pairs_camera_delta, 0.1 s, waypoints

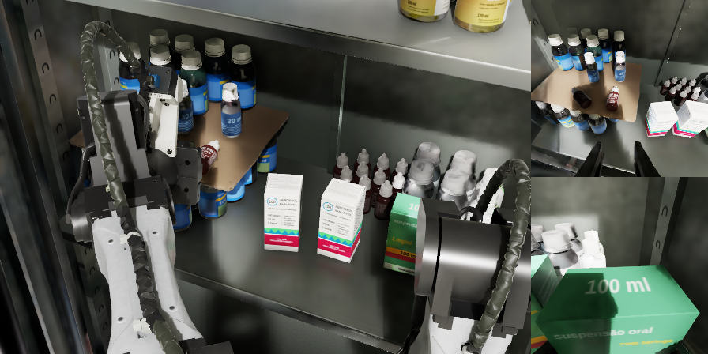R 288 130 877, 58 -40 71, 81 35 -46, 79. L -106 -29 807, 20 -27 94, 98 12 -17, 30. Camera 709, 0 -79 -62

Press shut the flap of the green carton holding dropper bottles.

R: position x=+6 y=+3 z=-1 rotation rx=+0.2 ry=+1.8 rz=+1.5 grip=-8 | L: position x=+1 y=+1 z=+0 rotation rx=+0.3 ry=-0.7 rz=-0.4 grip=-1
